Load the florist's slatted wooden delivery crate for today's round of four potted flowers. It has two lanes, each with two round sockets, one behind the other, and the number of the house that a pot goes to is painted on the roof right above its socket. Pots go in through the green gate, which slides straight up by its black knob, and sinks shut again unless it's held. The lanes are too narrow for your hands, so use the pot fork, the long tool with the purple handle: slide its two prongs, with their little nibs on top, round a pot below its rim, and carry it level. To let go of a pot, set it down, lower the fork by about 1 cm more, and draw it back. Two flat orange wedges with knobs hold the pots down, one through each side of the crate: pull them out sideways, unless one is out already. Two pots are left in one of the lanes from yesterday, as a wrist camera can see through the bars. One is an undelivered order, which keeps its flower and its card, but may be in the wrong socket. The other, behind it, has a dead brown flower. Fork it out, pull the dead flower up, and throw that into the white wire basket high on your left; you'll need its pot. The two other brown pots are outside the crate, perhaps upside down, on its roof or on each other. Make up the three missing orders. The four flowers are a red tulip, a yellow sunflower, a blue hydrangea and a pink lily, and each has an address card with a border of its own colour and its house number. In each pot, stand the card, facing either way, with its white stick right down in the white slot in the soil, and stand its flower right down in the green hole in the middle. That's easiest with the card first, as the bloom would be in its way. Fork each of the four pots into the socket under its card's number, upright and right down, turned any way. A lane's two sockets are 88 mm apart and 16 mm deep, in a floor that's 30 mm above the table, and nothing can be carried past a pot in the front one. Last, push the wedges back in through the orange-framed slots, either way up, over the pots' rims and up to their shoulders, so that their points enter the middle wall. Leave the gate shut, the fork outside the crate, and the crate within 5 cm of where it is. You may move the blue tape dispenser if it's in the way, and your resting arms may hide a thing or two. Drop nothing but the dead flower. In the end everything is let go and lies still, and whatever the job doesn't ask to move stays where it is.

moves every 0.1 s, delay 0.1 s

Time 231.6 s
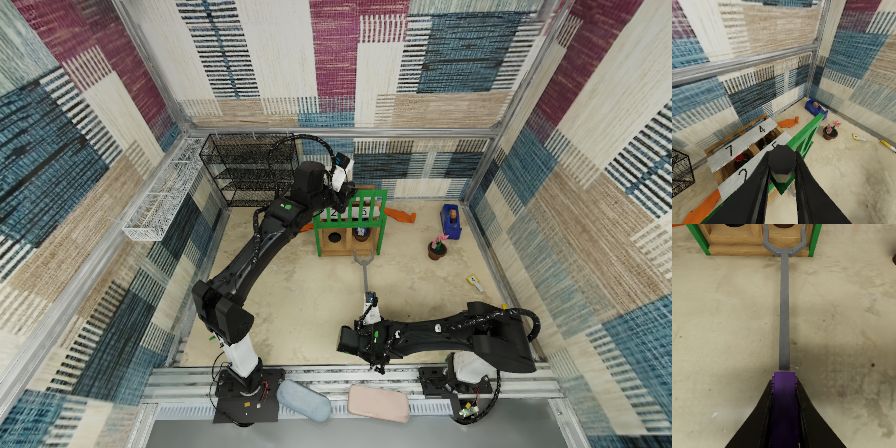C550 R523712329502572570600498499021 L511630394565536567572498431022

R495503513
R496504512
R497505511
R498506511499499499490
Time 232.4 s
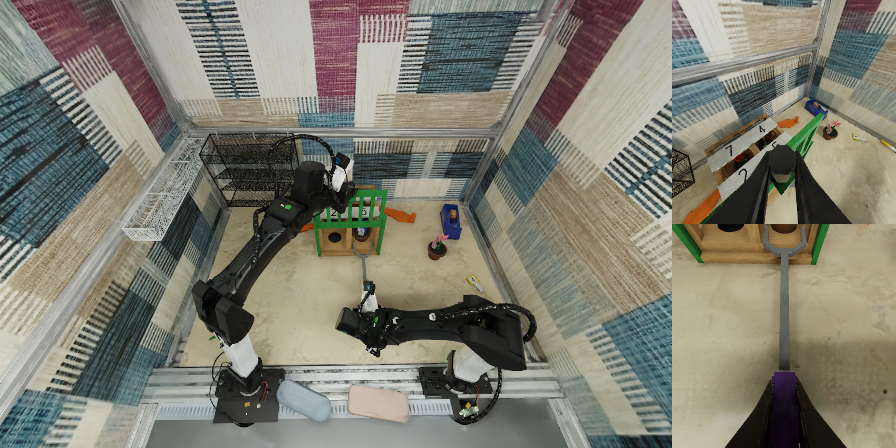C550 R523714338503572569600497499021 L511630394565536567572498431022

R489498516500498504490
R489497517500498504490
R490498517500498504490
R492498517500498504490
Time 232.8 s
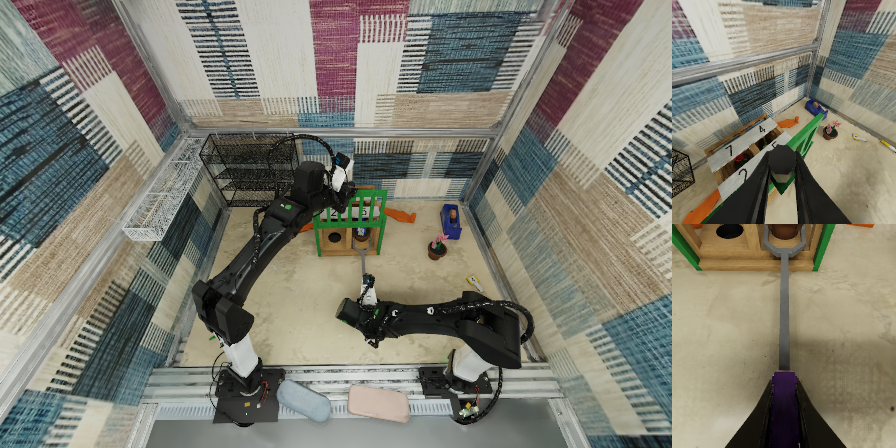C550 R522714344502572569600498499021 L511630394565536567572498431022

R492499517500498503490
R492499516500497503490
R491499515500497503490
R492499513501497503490
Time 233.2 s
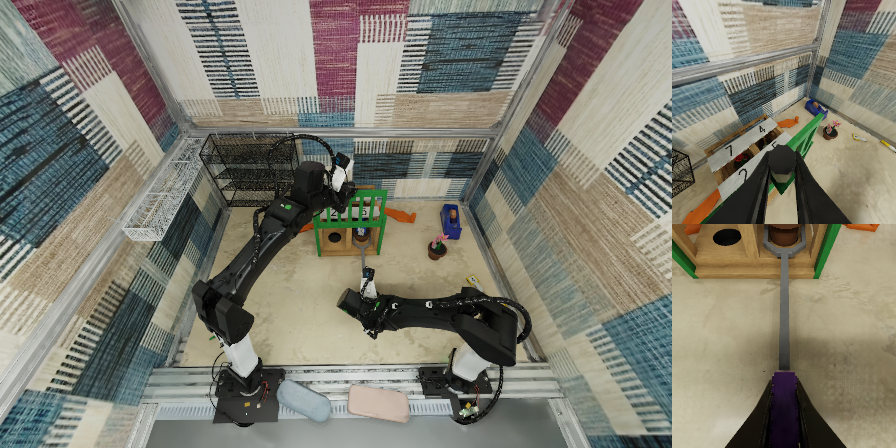C550 R523714349502572569600498499021 L511630394565536567572498431022

R491498508501498503490
R493499506500499503490
R496500505
R499501506500500502490
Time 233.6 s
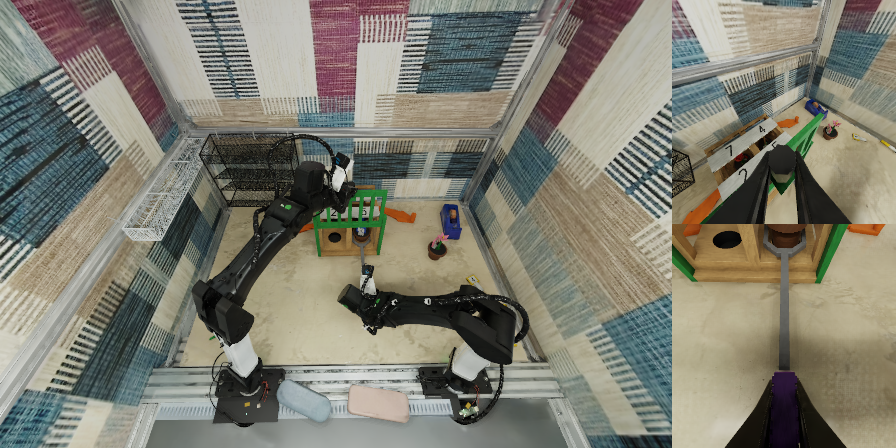C550 R523714351502572569600498500021 L511630394565536567572498431022

R501502506
R499502504
R498502502
R497502500
